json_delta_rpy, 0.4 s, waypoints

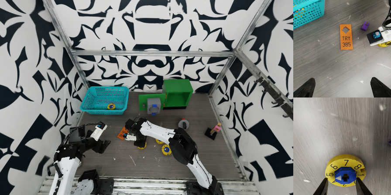R 245 59 33, -2 -3 -100, 98 -19 -1, 45. L 217 279 166, 55 -31 -77, -49 -87 0, 89. Camera -60 27 873, 65 0 -76, 2 -100 1

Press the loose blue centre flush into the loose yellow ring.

{"right": {"position": {"x": 3.8, "y": 3.3, "z": 6.1}, "rotation": {"roll": 1.1, "pitch": -0.7, "yaw": 0.0}, "grip": 0.46}, "left": {"position": {"x": 0.0, "y": -0.1, "z": -0.1}, "grip": 0.95}}
